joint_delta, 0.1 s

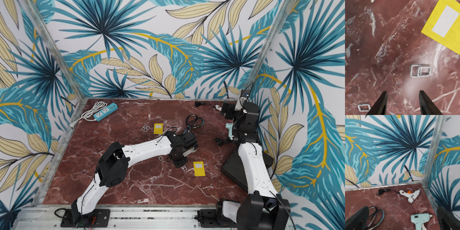R joints -9 71 59 -2 0 0, 419 -369 315, 96 -14 -24, -15 -99 0, 92. L joints -59 131 111 -60 -1 0, 250 -113 48, 10 -14 -99, -86 -50 -1, 42. Camera -116 -59 882, 63 -2 -77, 0 -100 2

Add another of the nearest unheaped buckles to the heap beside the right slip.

L573463481417506543503
